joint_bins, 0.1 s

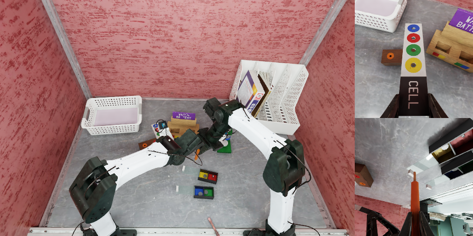R joints 30 114 105 -78 -31 84, 298 -37 159, -21 45 -87, -82 -56 -9, 12. L joints -49 96 73 -48 -41 -63, 324 106 152, 66 25 -71, 36 -93 1, 38. Camera -128 71 884, 64 -2 -77, 0 -100 2

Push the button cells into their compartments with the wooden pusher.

132 133 133 130 128 126 0 136 130 136 122 130 128 0
